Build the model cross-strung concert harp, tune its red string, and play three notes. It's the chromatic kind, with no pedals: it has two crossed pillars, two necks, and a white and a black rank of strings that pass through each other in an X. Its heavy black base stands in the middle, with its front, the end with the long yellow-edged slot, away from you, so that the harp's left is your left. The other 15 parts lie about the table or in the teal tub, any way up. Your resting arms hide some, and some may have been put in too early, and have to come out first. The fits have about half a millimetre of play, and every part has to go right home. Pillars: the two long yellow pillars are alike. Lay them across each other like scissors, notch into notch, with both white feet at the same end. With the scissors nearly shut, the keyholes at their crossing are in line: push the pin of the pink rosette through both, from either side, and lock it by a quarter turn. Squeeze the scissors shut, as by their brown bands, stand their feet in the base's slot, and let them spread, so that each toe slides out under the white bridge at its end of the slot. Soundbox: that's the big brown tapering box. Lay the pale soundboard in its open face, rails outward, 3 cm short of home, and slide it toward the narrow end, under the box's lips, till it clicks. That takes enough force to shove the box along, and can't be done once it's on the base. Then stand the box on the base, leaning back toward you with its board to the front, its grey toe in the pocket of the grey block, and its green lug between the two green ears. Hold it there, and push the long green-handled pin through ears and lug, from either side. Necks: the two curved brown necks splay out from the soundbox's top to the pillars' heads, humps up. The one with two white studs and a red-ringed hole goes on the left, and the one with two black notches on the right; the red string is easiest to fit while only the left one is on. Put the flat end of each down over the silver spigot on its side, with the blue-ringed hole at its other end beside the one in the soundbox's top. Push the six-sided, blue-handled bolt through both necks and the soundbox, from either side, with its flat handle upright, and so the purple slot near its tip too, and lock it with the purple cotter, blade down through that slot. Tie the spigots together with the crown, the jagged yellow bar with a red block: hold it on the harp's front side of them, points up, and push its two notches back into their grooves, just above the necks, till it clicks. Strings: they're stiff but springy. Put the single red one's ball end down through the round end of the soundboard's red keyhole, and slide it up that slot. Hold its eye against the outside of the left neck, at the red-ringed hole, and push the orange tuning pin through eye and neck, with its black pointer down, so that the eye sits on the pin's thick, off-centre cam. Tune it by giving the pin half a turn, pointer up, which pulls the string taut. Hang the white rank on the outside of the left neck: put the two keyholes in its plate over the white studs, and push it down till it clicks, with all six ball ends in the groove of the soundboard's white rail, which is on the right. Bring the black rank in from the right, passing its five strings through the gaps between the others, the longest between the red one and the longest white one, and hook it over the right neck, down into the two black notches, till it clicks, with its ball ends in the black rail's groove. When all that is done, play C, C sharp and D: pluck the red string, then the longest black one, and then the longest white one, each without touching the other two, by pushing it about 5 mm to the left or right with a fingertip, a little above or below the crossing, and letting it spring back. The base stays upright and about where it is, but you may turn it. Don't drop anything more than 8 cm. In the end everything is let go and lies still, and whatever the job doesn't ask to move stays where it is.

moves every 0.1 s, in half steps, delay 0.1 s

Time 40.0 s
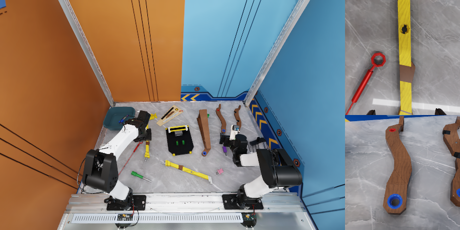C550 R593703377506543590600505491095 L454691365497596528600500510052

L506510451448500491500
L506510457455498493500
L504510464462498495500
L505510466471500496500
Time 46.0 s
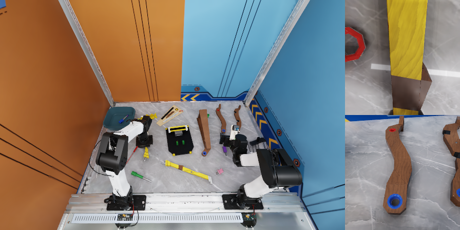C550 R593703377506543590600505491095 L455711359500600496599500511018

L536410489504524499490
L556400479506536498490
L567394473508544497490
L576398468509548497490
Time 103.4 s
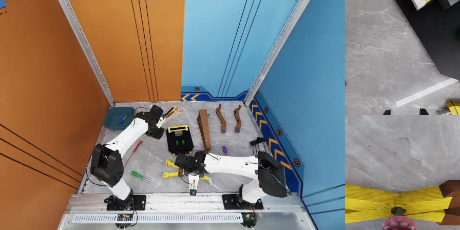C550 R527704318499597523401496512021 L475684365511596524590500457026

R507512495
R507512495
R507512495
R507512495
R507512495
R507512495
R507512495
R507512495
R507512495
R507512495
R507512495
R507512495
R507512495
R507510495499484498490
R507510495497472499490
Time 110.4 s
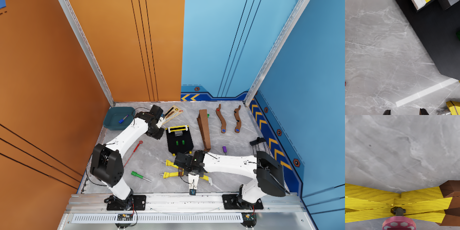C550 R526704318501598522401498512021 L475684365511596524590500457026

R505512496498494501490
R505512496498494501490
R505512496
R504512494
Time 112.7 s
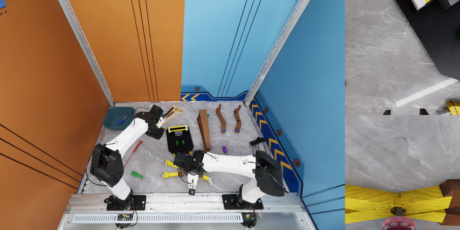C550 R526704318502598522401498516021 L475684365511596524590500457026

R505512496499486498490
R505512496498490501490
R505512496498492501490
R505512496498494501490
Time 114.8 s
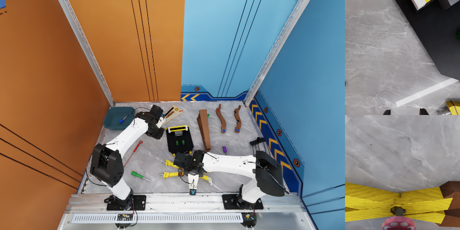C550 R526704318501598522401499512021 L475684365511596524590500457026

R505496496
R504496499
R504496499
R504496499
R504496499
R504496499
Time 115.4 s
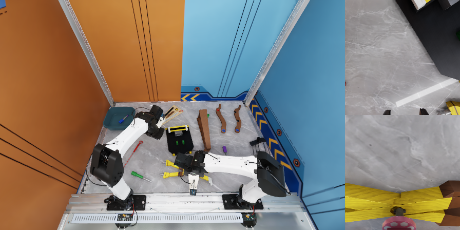C550 R526704318500597522401497512021 L475684365511596524590500457026

R504496499
R504496499
R504496499
R504496499
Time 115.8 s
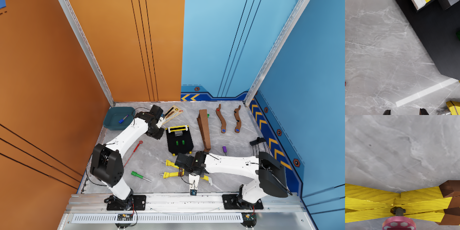C550 R527704318499597523401496511021 L475684365511596524590500457026

R502496499
R502496499
R502496499
R502496499
R500496500
R496496501
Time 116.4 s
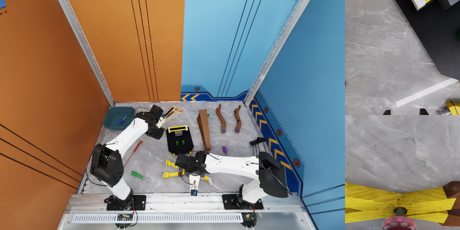C550 R527704318500597523401497511021 L475684365511596524590500457026

R496496501
R494496502
R494496502
R494498502501494504490
R495498504501488502490
R494502502501492502490
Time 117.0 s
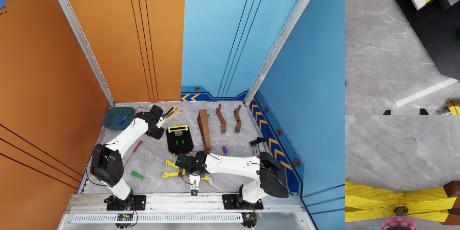C550 R528703318500597523401497511021 L475684365511596524590500457026

R496508501501498502490
R496514501
R496518501500504500490
R494514502
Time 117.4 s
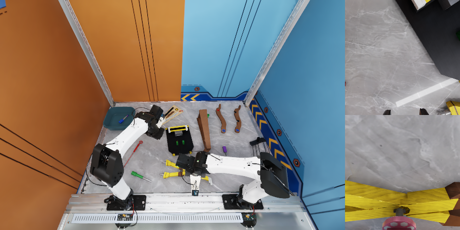C550 R528704318500597523400498509021 L475684365511596524590500457026

R493512505
R495512504
R494512502
R494512502
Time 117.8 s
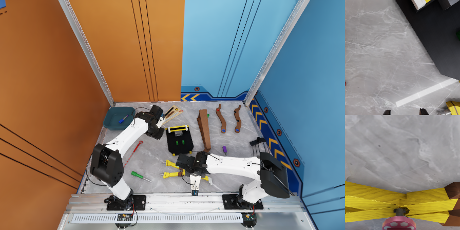C550 R528704318499597523400497509021 L475684365511596524590500457026

R496512501
R498512501
R500512500
R502508499
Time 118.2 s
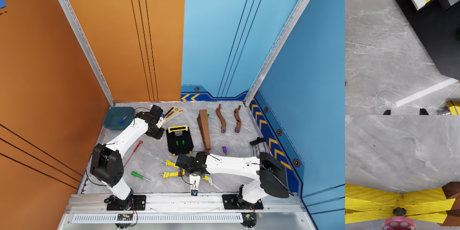C550 R527704318499597524401496510021 L475684365511596524590500457026

R500504500
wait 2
R502504499500492500490
R502504499500484500490
R502506499500482500490
R502506499500484500490
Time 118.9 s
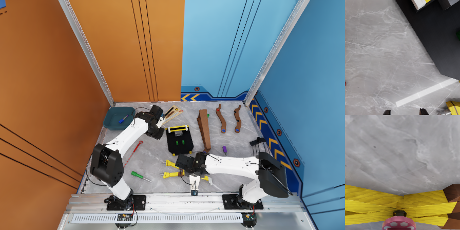C550 R527705318499597524400497508021 L475684365511596524590500457026

R499508498498494501490
R499508498498504501490
R499508498498512501490
R499508498498520501490
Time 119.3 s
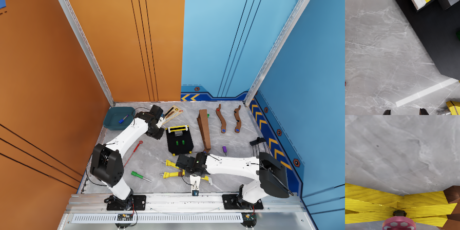C550 R527705318498597524400497506021 L475684365511596524590500457026

R499508498498522501490
R499510498497520499490
R499510498497512499490
R499510498496504499490
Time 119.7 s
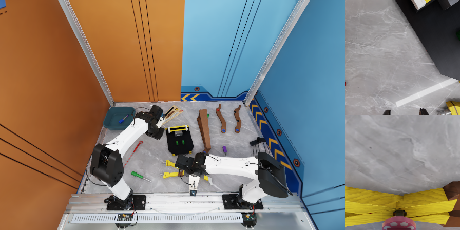C550 R527705318500597525401496514021 L475684365511596524590500457026

R499510498496494499490
R499510498496486499490
R499510498497480499490
R499510498498478501490
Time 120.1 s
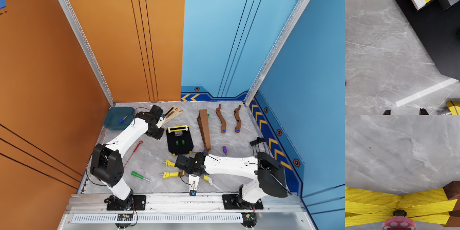C550 R527705318500597525401497514021 L475684365511596524590500457026

R501512497498488501490
R499512498496500501490
R499512498
R499512498
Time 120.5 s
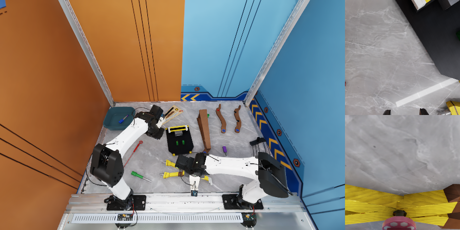C550 R527705318499597525400497509021 L475684365511596524590500457026

R499512498
R499512498
R499512498
R499512498
R499512498
R499512498
R499512498
R499512498
R499512498
R499512498
R499512498
R500508500
R501502502
R501502502496498501490
R501500504496496501490
R501502504
R499504504496500501490
R501506504496506501490
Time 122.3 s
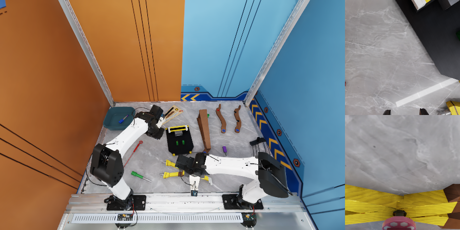C550 R527705318499597525400497509021 L475684365511596524590500457026

R499506504496512501490
R501510504496508501490
R501514502498502501490
R501514502
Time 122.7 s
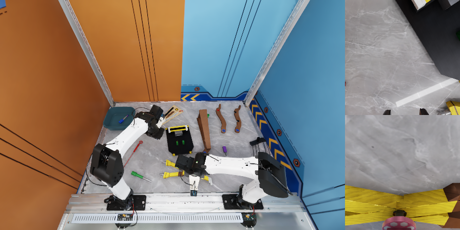C550 R527705318500597525401497511021 L475684365511596524590500457026

R501514502
R501514502
R501514502
R501514502
R501514502
R501514502
R501514502
R501514502
R501514502
R501514502
R501514502
R501514502
R501510502
R501504502
R501500502
R501496502
R501498504496494501490
R500498506496490501490
R500500506496486501490
R502502506498486501490
R500502506498494501490
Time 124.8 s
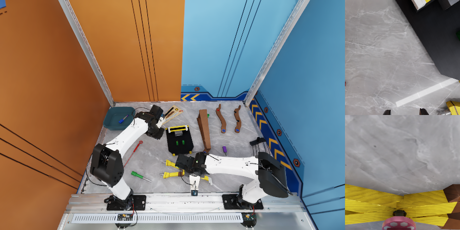C550 R527705318499597524400497508021 L475684365511596524590500457026

R502502506499504503490
R500502506499512503490
R500502506499518503490
R500502506499518503490
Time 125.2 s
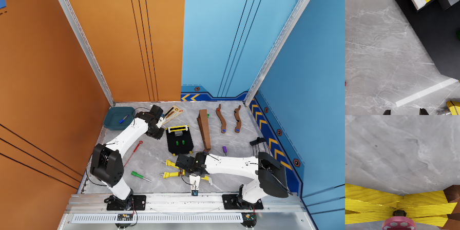C550 R527705318499597524400497508021 L475684365511596524590500457026

R500502506498514501490
R500502506498506501490
R500502506500498500490
R500504506500492500490
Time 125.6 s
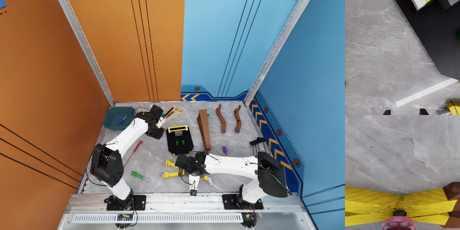C550 R527705318500597524401497513021 L475684365511596524590500457026

R502504506500486500490
R502504506500492500490
R502504506498498501490
R502504506
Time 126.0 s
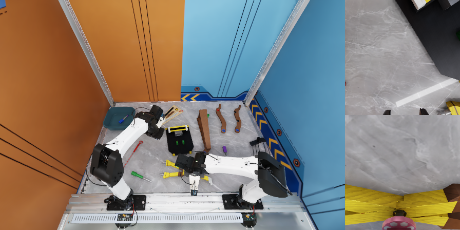C550 R527705318500597524401497510021 L475684365511596524590500457026

R502504506
R502504506
R502504506
R502504506
R499504504
R501504504
R502504506
R502504506
R501504504
R501504504
R499504504
R501504504
R501502504
R501498502
R501496502
R501494504
R499494504
R501494504
R499494504
R499494504
R499494504
R499494503
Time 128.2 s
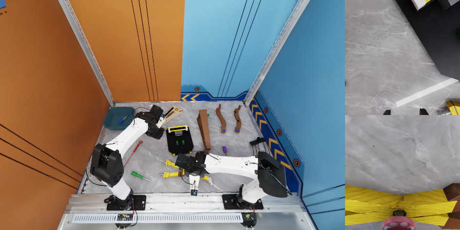C550 R527705318499597523401497511021 L475684365511596524590500457026

R499494503
R497494503
R497494503
R496494501
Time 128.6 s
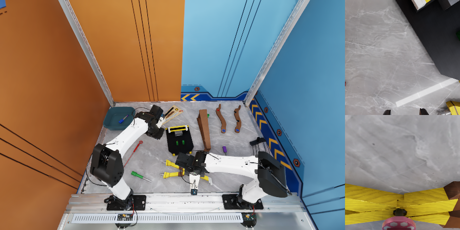C550 R527705319499597523401497511021 L475684365511596524590500457026

R496494499
R496494499
R496494501
R496494499
R497496499
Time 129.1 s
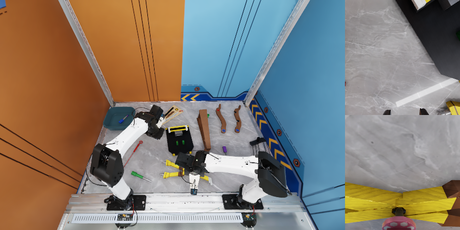C550 R527705319499597523401496511021 L475684365511596524590500457026

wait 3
R502502499
R504506499
R504508499500496500490
R506512498500494500490
R508514497500500500490
R508516497500506500490
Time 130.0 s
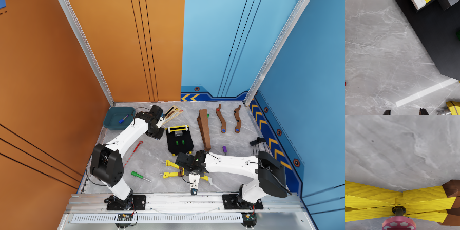C550 R527704319499597523401497510021 L475684365511596524590500457026

R507516495500504500490
R507520495499502498490
R508518497
R508518497
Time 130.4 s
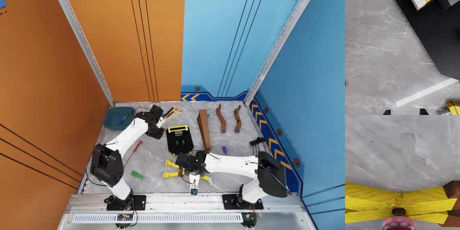C550 R527705319499597523401496510021 L475684365511596524590500457026

R508518497
R508518497
R508518497
R508518497
R508516497
R508516497
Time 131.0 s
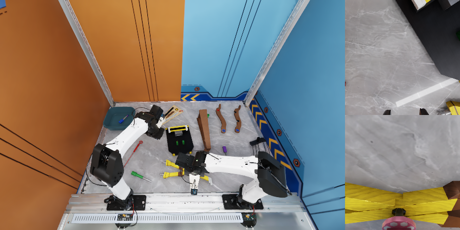C550 R527705319499597524401496510021 L475684365511596524590500457026

R507516495
R507516495
R507516495
R508516497
R508516497
R505512496
R504508494
R502502495
R503498497
R503494497
R501490497500502500490
R499494498
R499498498
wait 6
R501500497
R501500497500494500490
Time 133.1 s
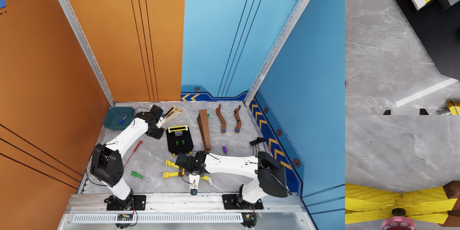C550 R527705319499597524401496511021 L475684365511596524590500457026

R501500497500490500490
R501502497498500501490
R503500497498508501490
R502500495498500501490
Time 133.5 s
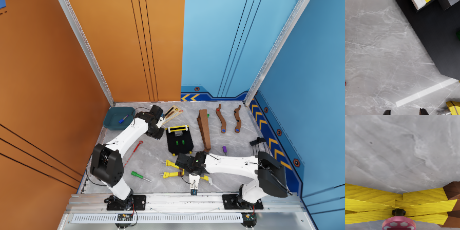C550 R527705319499597524401496510021 L475684365511596524590500457026

R502500495498490501490
R502502495497496499490
R502502495497506499490
R502502495497502499490
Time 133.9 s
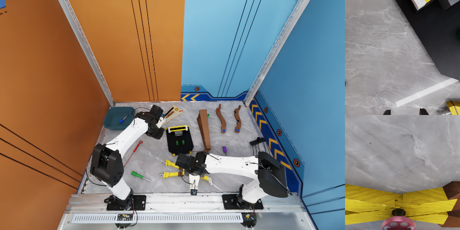C550 R527705319498597524401496511021 L475684365511596524590500457026

R504502494497494499490
R504502494497494499490
R504502494497496499490
R503500497
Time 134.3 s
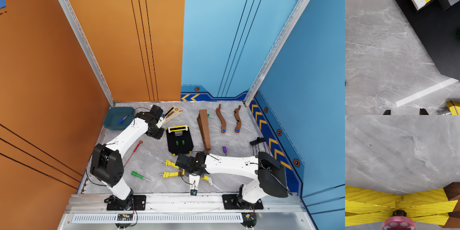C550 R527705319499597524401496511021 L475684365511596524590500457026

R503500497
R503500497
R503500497
R503500497
hold
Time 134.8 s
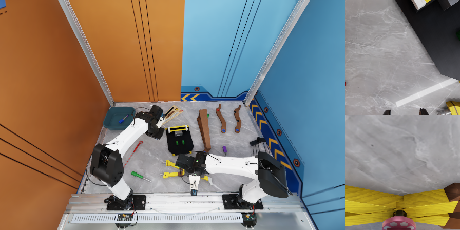C550 R527705319499597524401496510021 L475684365511596524590500457026

hold
hold
hold
R499502498
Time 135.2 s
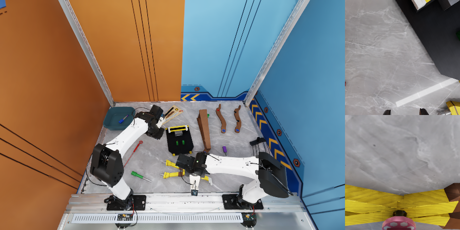C550 R527705318499597524401496510021 L475684365511596524590500457026

hold
R499504498
R499506498
R500508500500494500490
R500508500500488500490
R499508498499502498490
R499508498497518499490
R499508498497506499490
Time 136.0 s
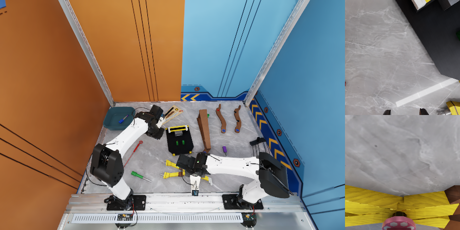C550 R527706318498597525400496507021 L475684365511596524590500457026

R502510499499492498490
R499510498499498496490
R499510498497510497490
R500508500497510499490
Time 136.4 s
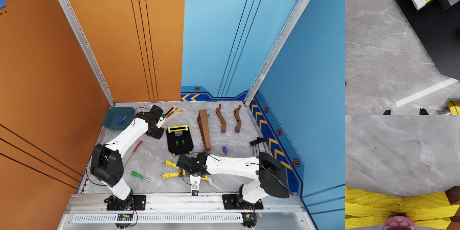C550 R528706318498597524400496508021 L475684365511596524590500457026

R500508500499504498490
R499508498
R499508498
R500508500
R500510500
R500510500
R500508500
R500508500
R500508500
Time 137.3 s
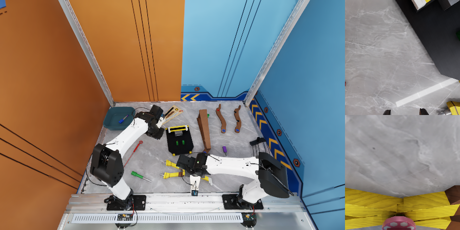C550 R528706318498597524401495509021 L475684365511596524590500457026

R500506500
hold
hold
hold
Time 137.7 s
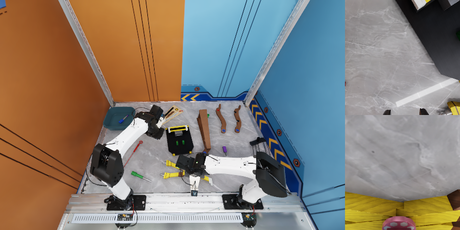C550 R528708318499597524401497510021 L475684365511596524590500457026

R505504496497500499490
R507512491494500496490
R507512491496500495490
R507510491
R508506493497508497490
R506506494497516497490
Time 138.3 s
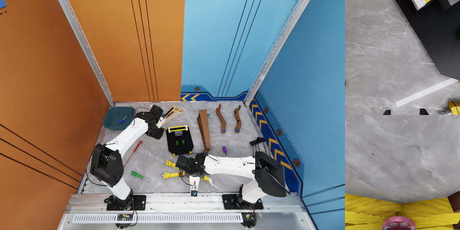C550 R528708318500597524401497511021 L475684365511596524590500457026

R508506493497498497490
R508508493496478495490
R508508493494484496490
R508506493495496498490
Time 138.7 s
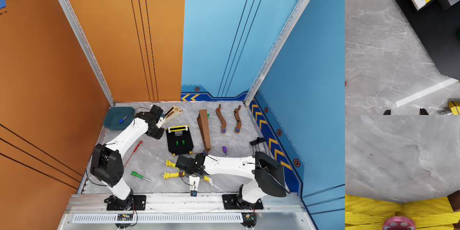C550 R528708318500597524401497511021 L475684365511596524590500457026

R508506493
R508506493
R506506494495532498490
R504506494496560499490
R502506495495586498490
